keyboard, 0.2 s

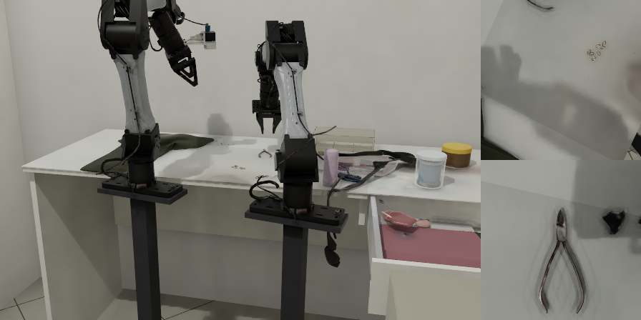R 88 341 1508, 0 95 32, 100 0 -1, 31. L -137 165 1396, 43 88 21, 20 13 -97, 94. Camera 429, 0 28 96, 100 0 0

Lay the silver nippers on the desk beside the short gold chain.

R> a1 f4 w5 x1 L> w1
